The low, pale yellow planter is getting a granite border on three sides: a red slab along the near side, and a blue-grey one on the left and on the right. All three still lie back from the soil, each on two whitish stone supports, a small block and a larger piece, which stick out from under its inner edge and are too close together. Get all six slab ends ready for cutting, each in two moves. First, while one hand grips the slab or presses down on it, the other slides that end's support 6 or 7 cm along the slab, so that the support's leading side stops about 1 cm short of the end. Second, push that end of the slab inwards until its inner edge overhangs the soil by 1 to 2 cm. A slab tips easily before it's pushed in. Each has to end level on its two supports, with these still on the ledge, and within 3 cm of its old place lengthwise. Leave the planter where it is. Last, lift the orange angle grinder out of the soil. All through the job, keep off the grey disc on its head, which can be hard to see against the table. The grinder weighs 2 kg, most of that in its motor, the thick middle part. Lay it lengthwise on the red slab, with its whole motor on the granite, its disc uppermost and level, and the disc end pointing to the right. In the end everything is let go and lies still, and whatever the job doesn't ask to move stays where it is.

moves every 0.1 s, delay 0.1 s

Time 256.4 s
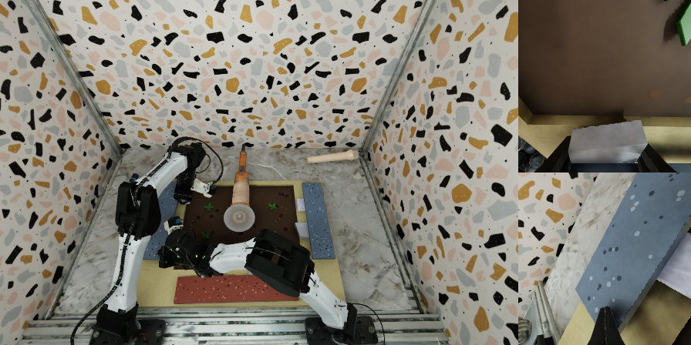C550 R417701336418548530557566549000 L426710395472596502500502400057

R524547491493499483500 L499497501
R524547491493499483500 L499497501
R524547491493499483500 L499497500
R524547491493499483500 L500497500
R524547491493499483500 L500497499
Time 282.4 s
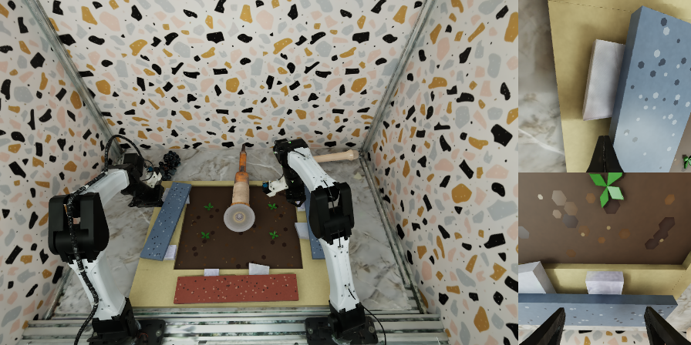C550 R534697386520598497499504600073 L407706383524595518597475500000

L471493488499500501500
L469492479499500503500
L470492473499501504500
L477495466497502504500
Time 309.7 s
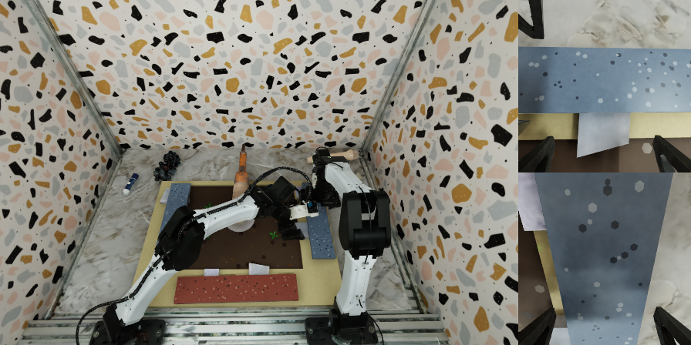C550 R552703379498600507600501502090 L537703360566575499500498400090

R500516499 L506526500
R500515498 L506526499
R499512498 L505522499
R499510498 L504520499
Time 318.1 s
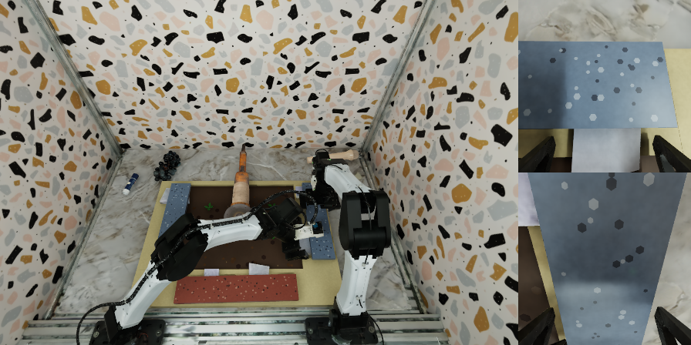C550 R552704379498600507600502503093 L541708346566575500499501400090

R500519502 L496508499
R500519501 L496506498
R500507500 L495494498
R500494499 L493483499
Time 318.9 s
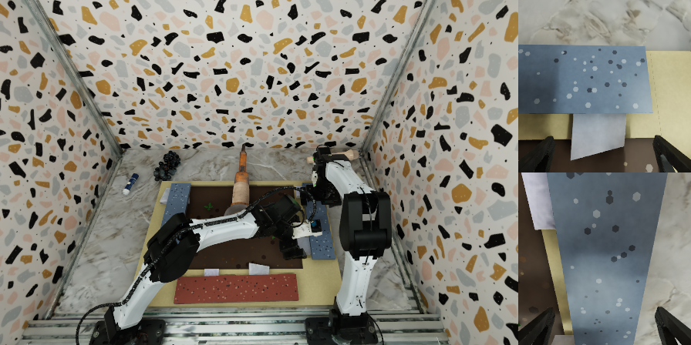C550 R552699379498600507600502503091 L537700343565576499500499400090

R512484480497499505485 L457479476499499509500
R507489485498498505488 L465498482499499510500
R505494483497497506485 L464505484499499511500
R504497483497497507485 L463504482500499510500
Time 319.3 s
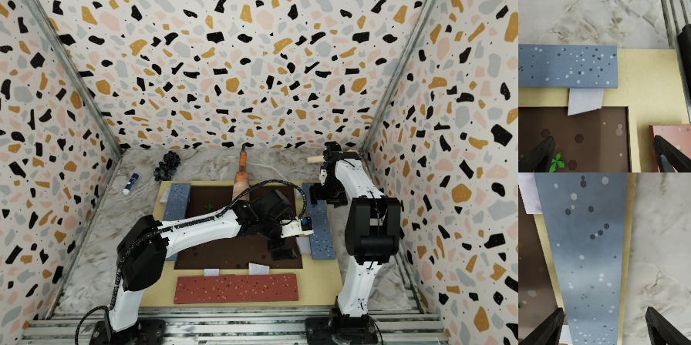C550 R557694376496600506600504501073 L526689337563578499500499400090

R507498480497498508485 L457500478501499510500
R505496484498498506491 L467495483502499508500
R504496485499497506485 L469495483503499507500
R504496484499497507485 L466501481502500508500
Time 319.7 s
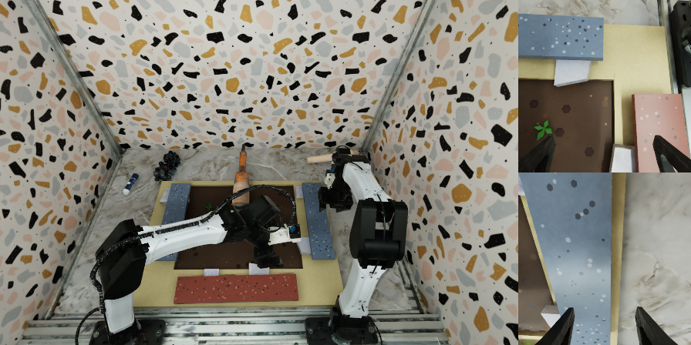C550 R561694371491600504600509501051 L516687330558581499501498400090

R506498481498497508486 L457508476501499510500
R505498486499498507493 L467506482501499509500
R504498486499497507485 L468505483502499508500
R503499485499496508485 L466508482502499508500
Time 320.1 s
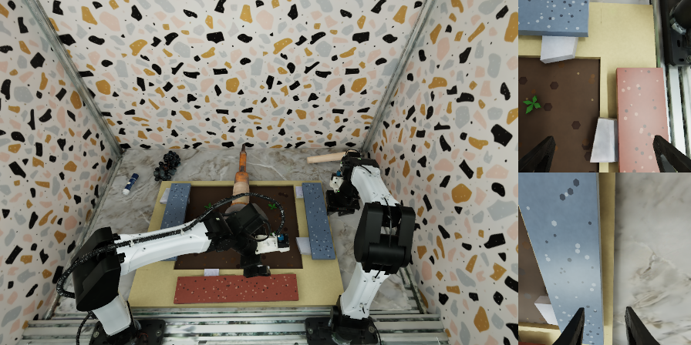C550 R564694367487599503599513500035 L506687324554584499501498400090

R505500482499497508487 L458513477501499510500
R503499485499497507494 L467510483501499509500
R501502486499497507486 L468511484501499509500
R500504488499497508487 L466515483501499509500
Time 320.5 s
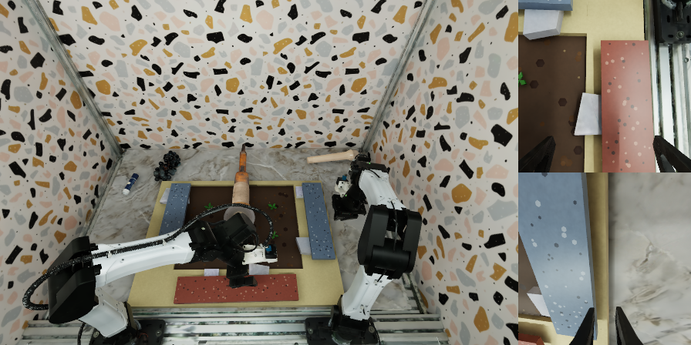C550 R567694363483598503598517500016 L497689317550586499501498400090

R502507485499497509492 L458521478501498511500
R501504490500498507500 L468515484501498509500
R498509493501497506496 L472513487501498508505
R495514496501497505500 L475514490501498508505
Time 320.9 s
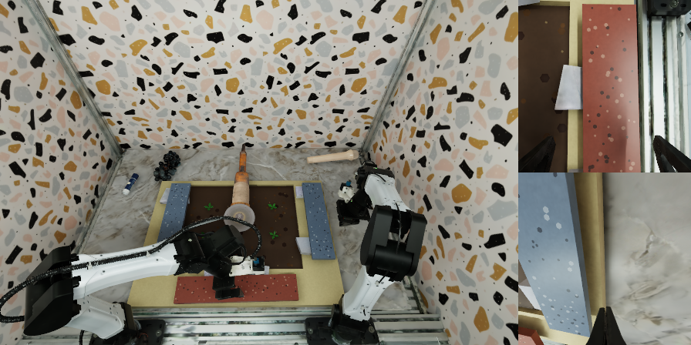C550 R570697359478598500598522500001 L487692311546589499501498400091

R495513497501497504500 L477515491501498508500
R495515500501498504500 L484511495501499507500
R495515503502498503500 L490507500501499506500
R494517502501499504500 L492507501501499505500
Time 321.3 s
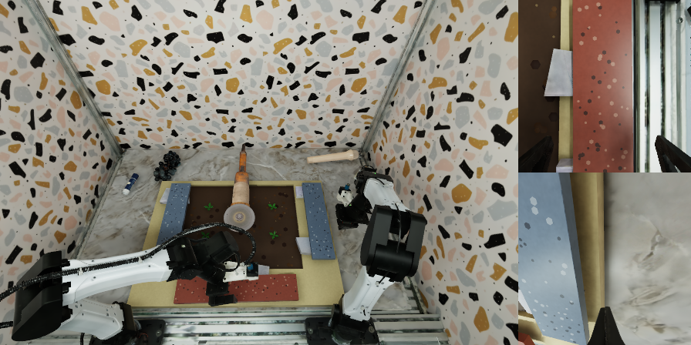C550 R569701358477597501597523501000 L483694308544590499501499400094

R494515501500499504500 L492507501501499505500
R493514501500499504500 L492507501501499505500
R493514501499499504500 L492506501501499505500
R493515499499499504500 L493506500500499505500
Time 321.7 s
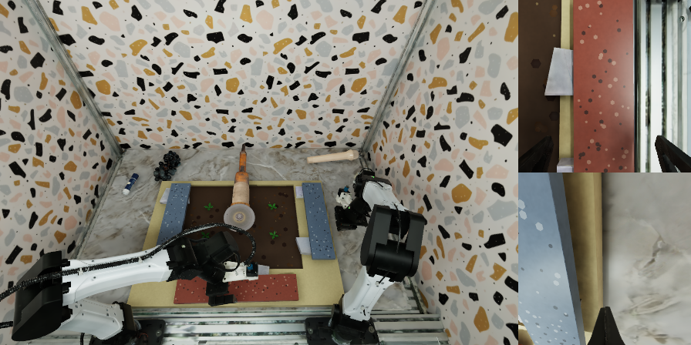C550 R569704358477597503597523502000 L483694308543590500502499400094

R493515499498499504500 L494505499500500504500
R493517499498499504500 L496504499
R493515499497499504500 L498503499
R493512498497499504500 L500502499
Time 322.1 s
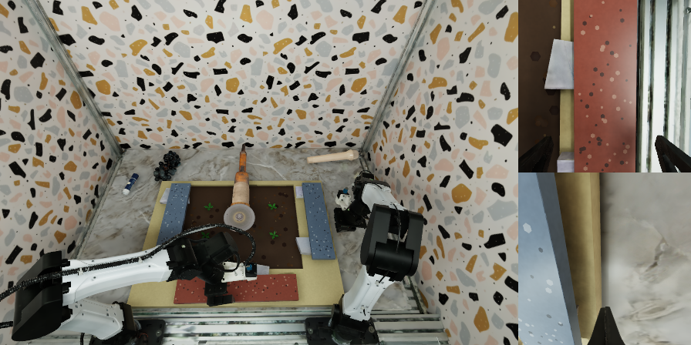C550 R569706358477597503597523502000 L481695308541591501502500400094

R493509498497499504500 L500502499
R493508498497499504500
R493508497497499504500
R493508497497499504500
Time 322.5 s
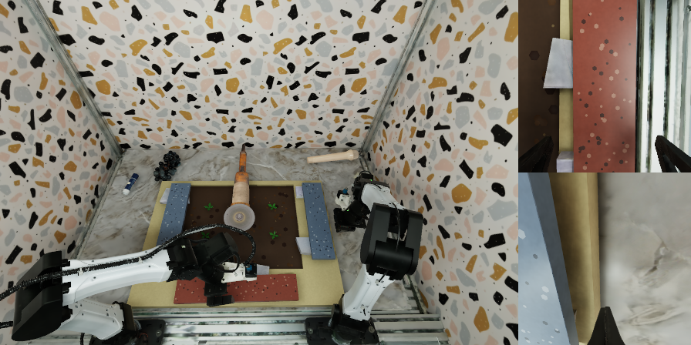C550 R569707359477597503597523502000 L481695308540592501502500400094

R494506497498499503500
R495504498
R497501499
hold
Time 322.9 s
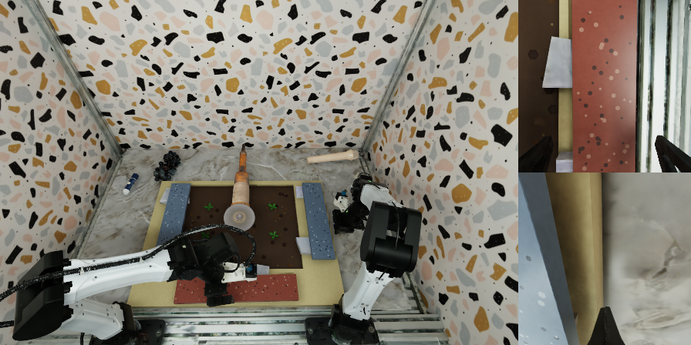C550 R568709358475597501597525502000 L481696308540592500502500400094

hold
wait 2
R493497499
R487493499
R482491498
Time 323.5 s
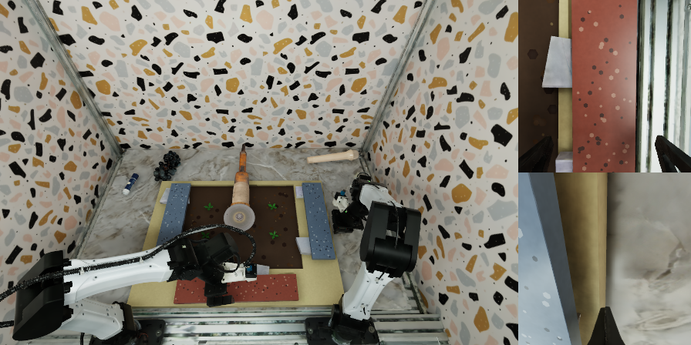C550 R566709358474597501596526504000 L481696308540592500502499400094

R482489499
R486488498500504500500
R488487499501504500500
R485487499501503501500
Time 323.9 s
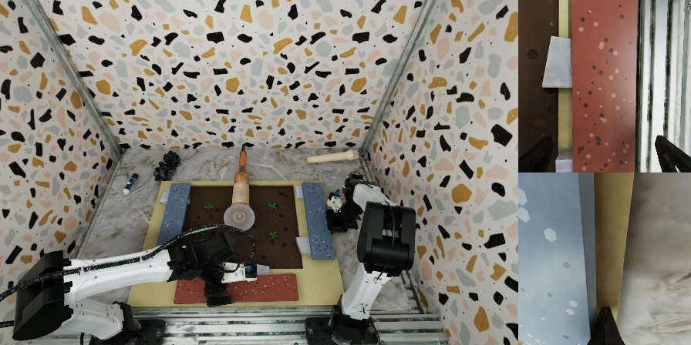C550 R563709358476597499597524503000 L481696308540592500502499400094

R485487499502502502500
R482487499502501503500
R480487499502500504500
R480487499502500505500
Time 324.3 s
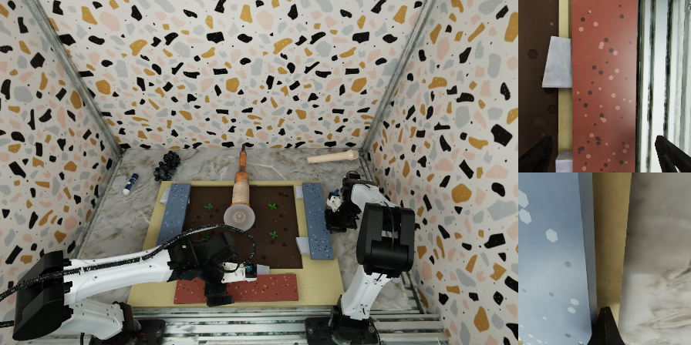C550 R562709358479598499598521501000 L481696308540592500502499400094

R480488499502500505500
R480488499502500506500
R480489499502500506500
R480489499502500506500
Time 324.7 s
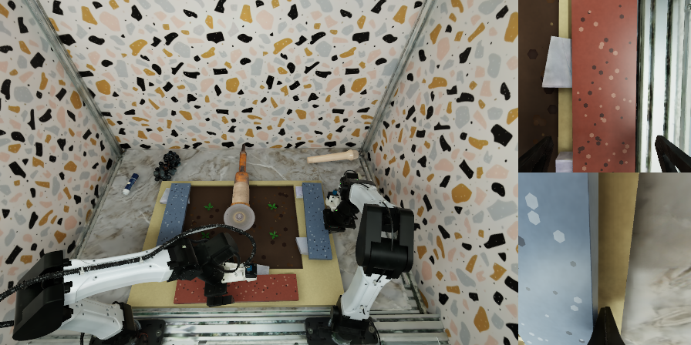C550 R561708358480598500598520501000 L481696308540592500502499400094

R480489499502500506500
R481490499502499506500
R482490499502499506500
R482490499502499507500
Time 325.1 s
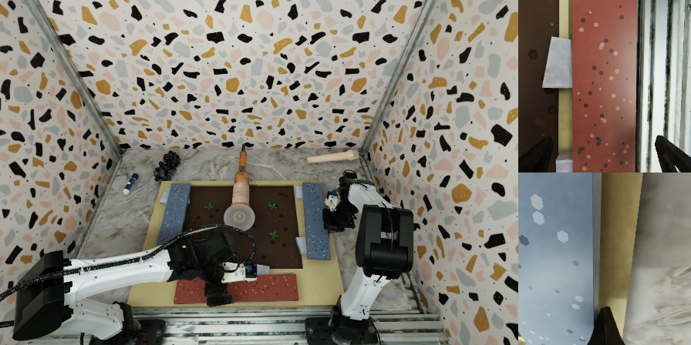C550 R560708358480598500598520501000 L481696308540592500502499400094

R482490499502499507500
R482490499502499507500
R482490499502499507500
R482490499502499507500
R482489499502499507500
R482487499502499507500
R482487499502499506500
R482487499502499507500
R482487499502499507500
R483488499501499507500
R483488499501499506500
R483488499502499507500
R483488499501499507500
R483488499502499507500
R483486499502499507500
R484486500501500506500
R486487500501500506500
R487488500501500506500
R487489501502500506500
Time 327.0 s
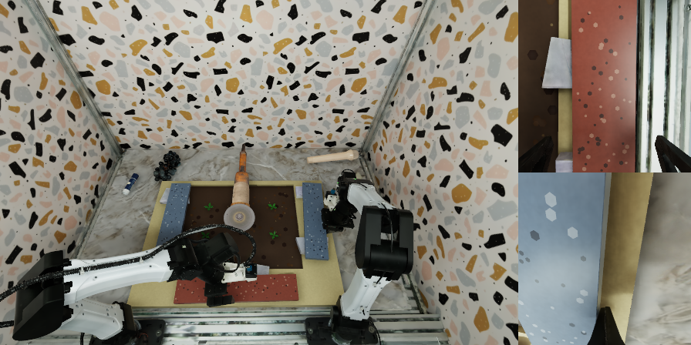C550 R559707358479598500598521502000 L481696308540592500502499400094

R488489501502500506500
R487489501502500506500
R489490501502500505500
R492492502502501504500
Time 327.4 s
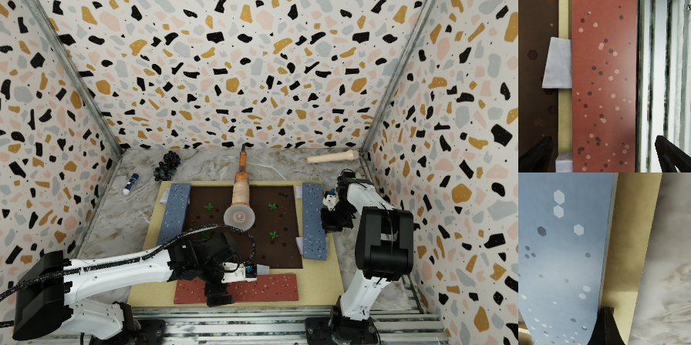C550 R557705357477597499597523502000 L481696308540592500502499400094

R496495503502501502500
R500497504
R501499504
R502499504
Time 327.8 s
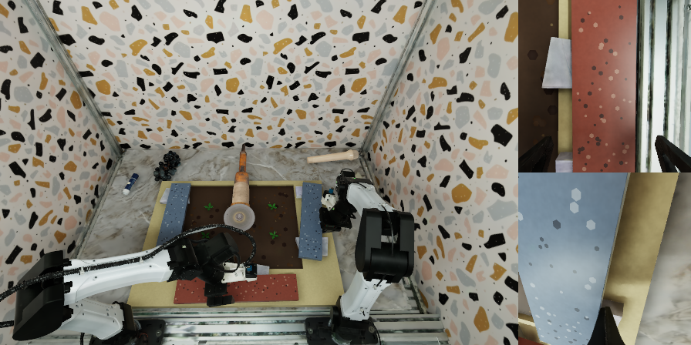C550 R556704357474597499597526502000 L481696308540592500502499400094

R502500504
R502500504
R513497504
R524494503
R530493516503501499500
R535498526503501497500
R535506529502500495500
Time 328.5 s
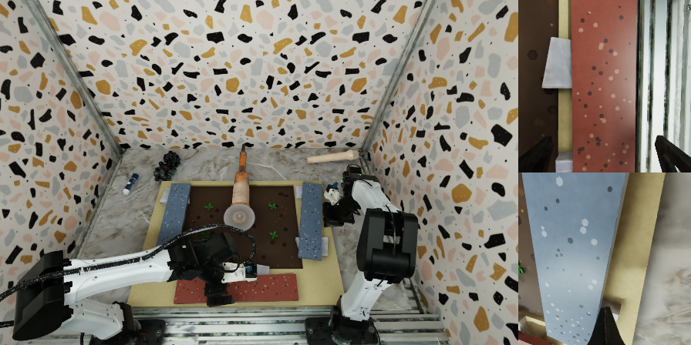C550 R558699362469595507595530503000 L481696308540592500502499400094

R529516530499500494500
R526520530499501494500
R524519535501502493500
R523518527500502493500
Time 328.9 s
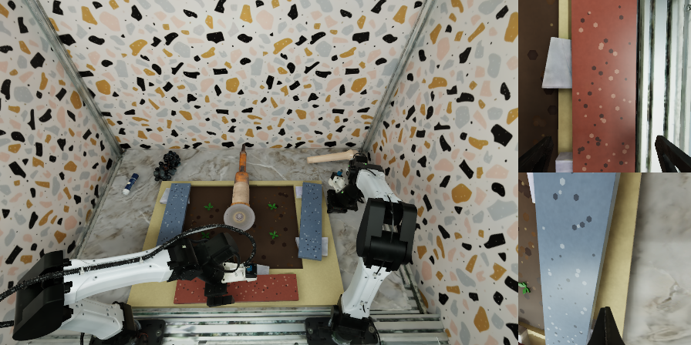C550 R562698375468594513595532504000 L481696308540592500502499400094

R523519529501503493500
R524520531501504493500
R524521534501504493500
R524521527500504493500
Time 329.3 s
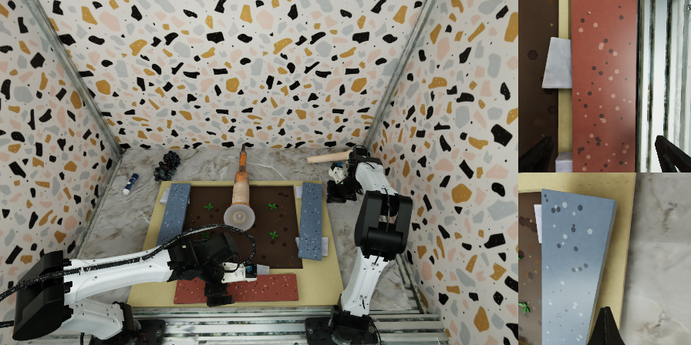C550 R563698386468593519595532506000 L481696308540592500502499400094

R521524520498505493500
R518527515497505493500
R516528514497504493500
R515528511497504493500
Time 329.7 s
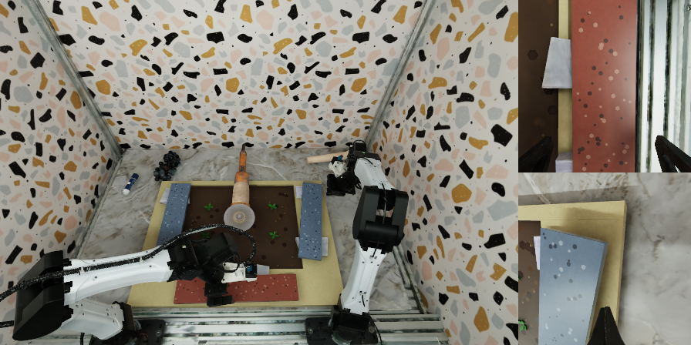C550 R564699394468592523595532506000 L481696308540592500502499400094

R514527508497503493500
R515526506496504493500
R515526506496504492500
R515527505496504492500
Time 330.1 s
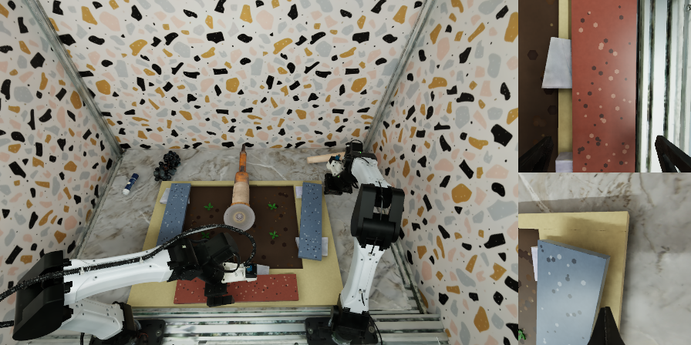C550 R563701396468592523595532506000 L481696308540592500502499400094

R514528504496503492500
R516527503496503492500
R518525502496503492500
R519523501496504492500
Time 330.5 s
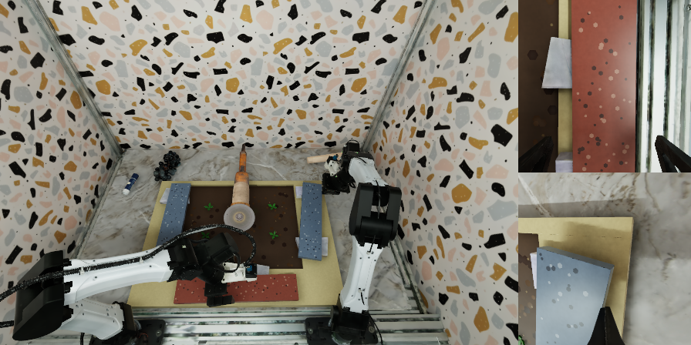C550 R562703398467592523595532506000 L481696308540592500502499400094

R519523500496504492500
R518523500496503492500
R518523499496503492500
R517521498495503493500
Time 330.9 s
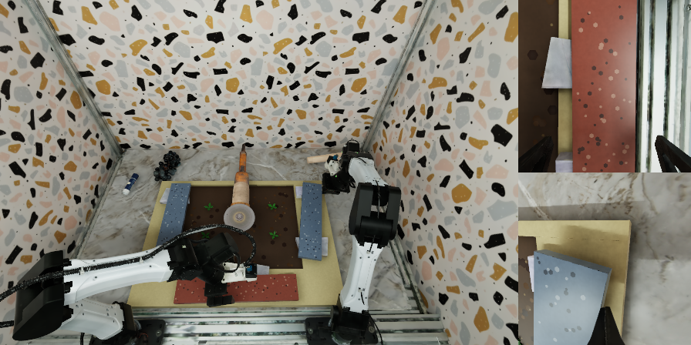C550 R562704398468592524595531506000 L481696308540592500502499400094

R516515497496503493500
R513506498498502494500
R509500499500501496500
R506498500
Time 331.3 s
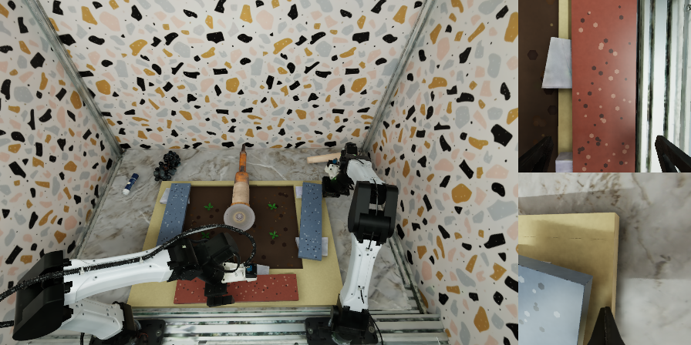C550 R564709398473594520596527503000 L481696308540592500502499400094

R504498500
R502498499
R500497500
R499498500
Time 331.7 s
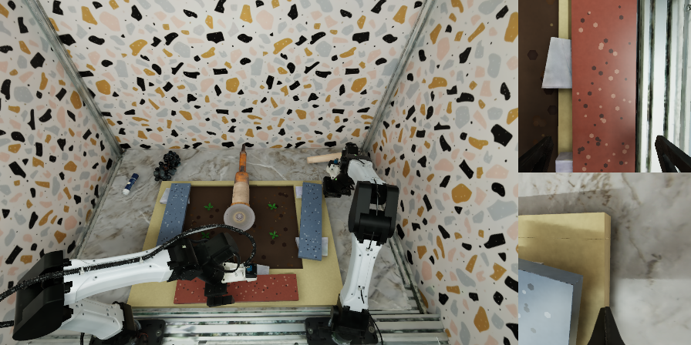C550 R566710398474595520597526503000 L481696308540592500502499400094

R499498500
R499498500
R499498500
R499498500
R499498500
R499498500
R499498500
R499498500
R499498500
R499498500
R499498500
R493494500
R487490500
R481488500
R477487500
R474488500
R476490499
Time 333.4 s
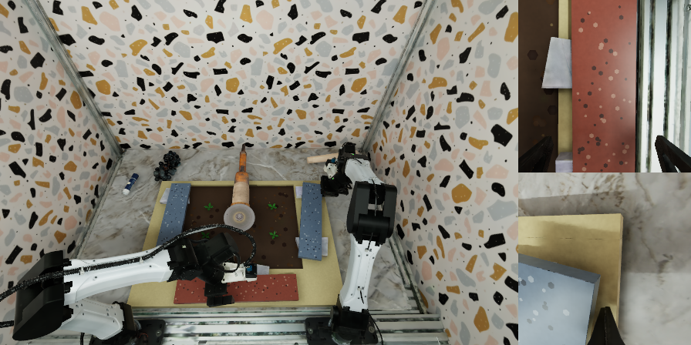C550 R562708398474594521597526503000 L481696308540592500502499400094

R479493498
R477493498
R475493498
R476494498500498502500
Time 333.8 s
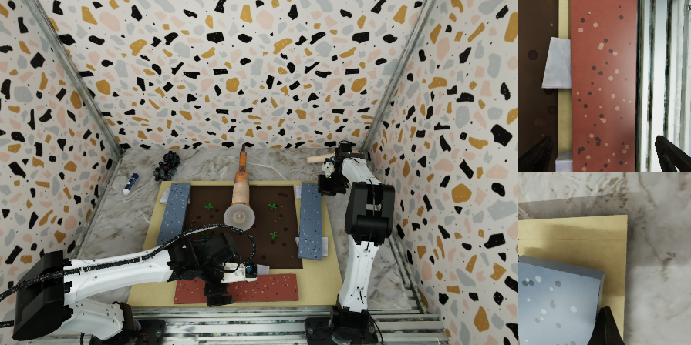C550 R561707398477595521597523500000 L481696308540592500502499400094

R475495498500498503500
R473495498500498503500
R474495498500497504500
R474496498500497504500
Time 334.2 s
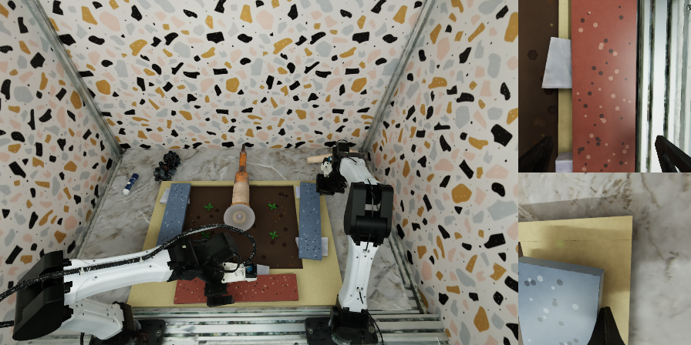C550 R559706398479595521598522499000 L481696308540592500502499400094

R475496498500497504500
R475496498500497504500
R474496498500496504500
R475496498500496504500
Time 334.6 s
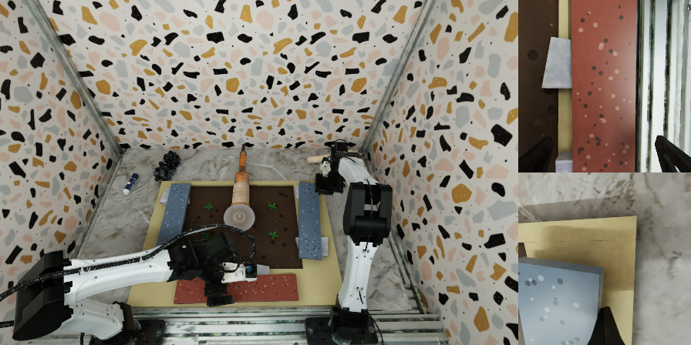C550 R558706399479596521598521499000 L481696308540592500502499400094

R476496498500496505500
R476497497500496505500
R477497497500496505500
R477497498500496505500
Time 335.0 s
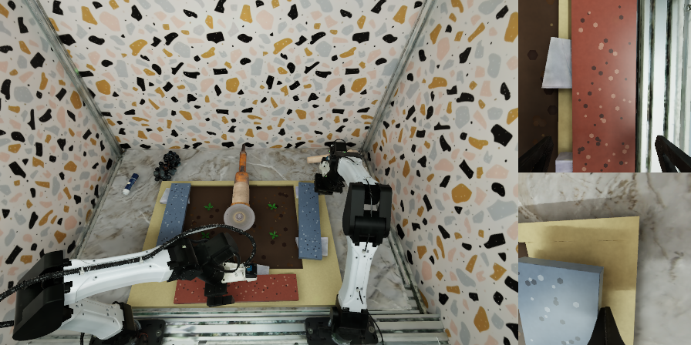C550 R558706399480596521598521499000 L481696308540592500502499400094

R479497497500497505500
R485498497500498504500
R492499498500499503500
R497500499
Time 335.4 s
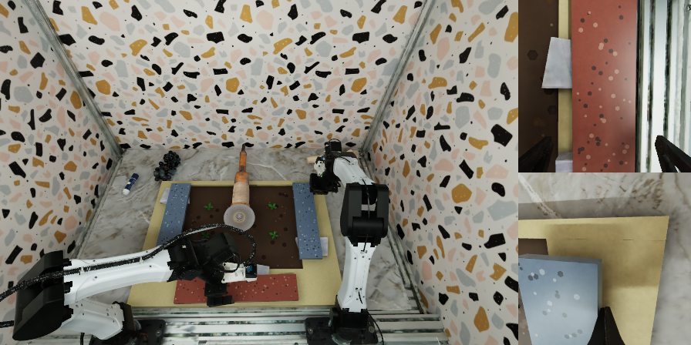C550 R553705398476595521597524502000 L481696308540592500502499400094

hold
hold
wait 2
R511496499
R521492499
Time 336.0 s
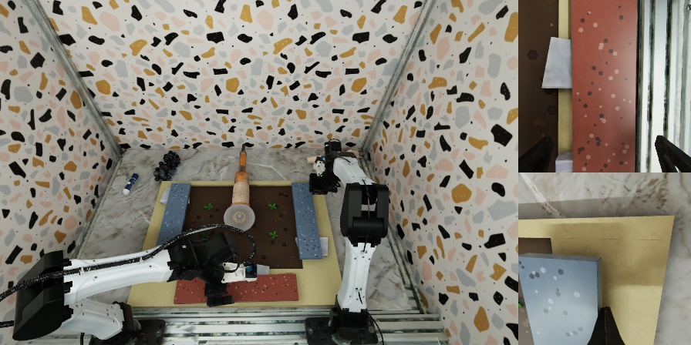C550 R552705398475594521597525503000 L481696308540592500502499400094

R520470496499501500514
R520449495499501498506
R509450486498501494510
R502463473496502492505
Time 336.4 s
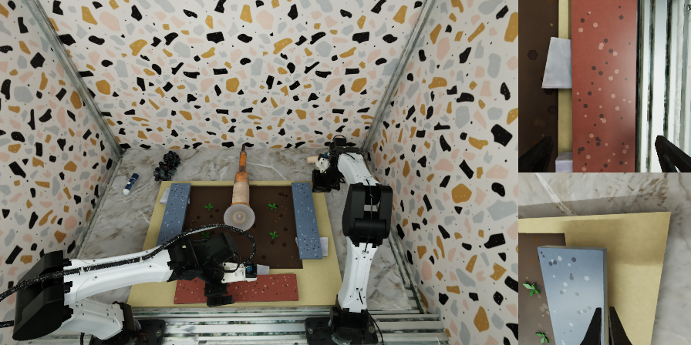C550 R552697397469593520595531502007 L481696308540592500502499400094

R495481461491503490506
R501496469491504490500
R504503471490506488513
R506505470491507487513
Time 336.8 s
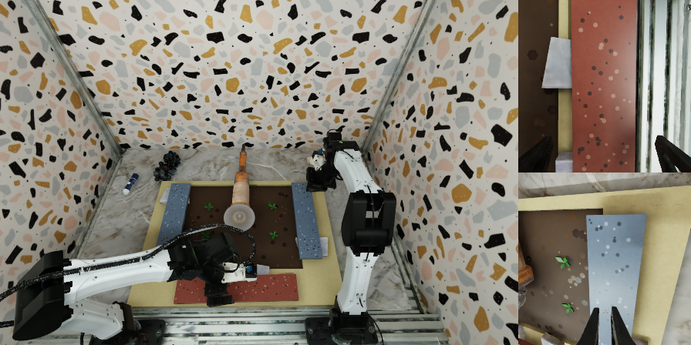C550 R543687388467593515595532503015 L481696308540592500502499400094

R503503466491508486507
R506500475494507486500
R506500477495507486512
R506503475494507486512
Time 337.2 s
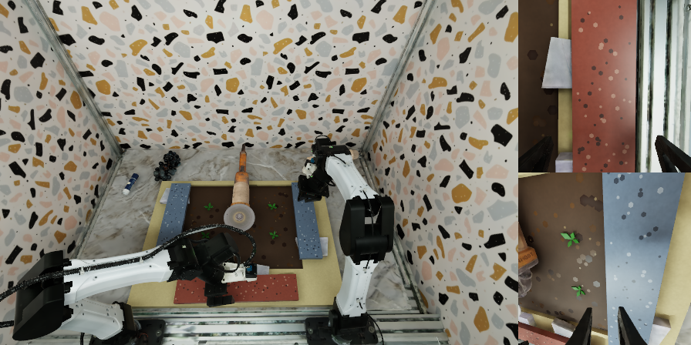C550 R536686377470595507595531498027 L481696308540592500502499400094

R502505469492507485507
R506504477494506486500
R506503478494507486513
R506505476494507486513
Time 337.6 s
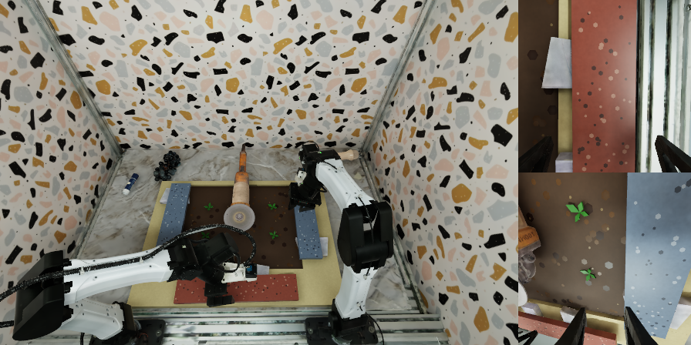C550 R529686367472596500596528495038 L481696308540592500502499400094

R502505470493507485507
R505505477495506486500
R505505479495506486512
R505508478495507485512
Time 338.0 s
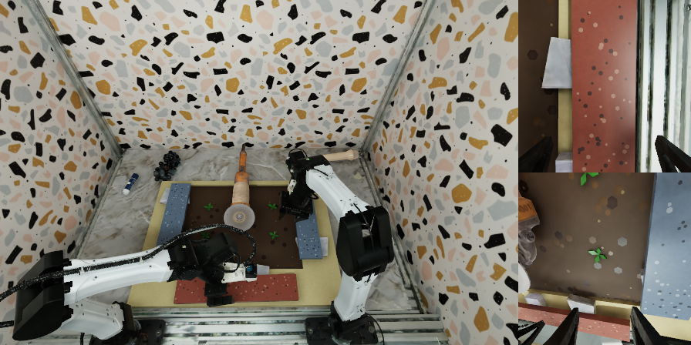C550 R522686357475596493596525491050 L481696308540592500502499400094

R501510473494507485507
R504508479496505486500
R504508481496506486513
R503510481496507487513
